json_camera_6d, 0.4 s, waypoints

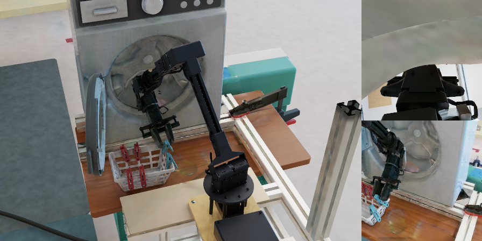R -38 52 1224, 38 88 -28, 92 -34 20, 19. Camera 915, 0 -77 -63
{"arm": {"position": [-0.038, 0.052, 1.224], "rotation": [-0.088, 0.332, 0.939, 0.919, -0.336, 0.204], "gripper": 0.019}}

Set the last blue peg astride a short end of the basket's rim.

{"arm": {"position": [-0.039, 0.066, 1.238], "rotation": [-0.099, 0.321, 0.942, 0.918, -0.337, 0.211], "gripper": 0.032}}
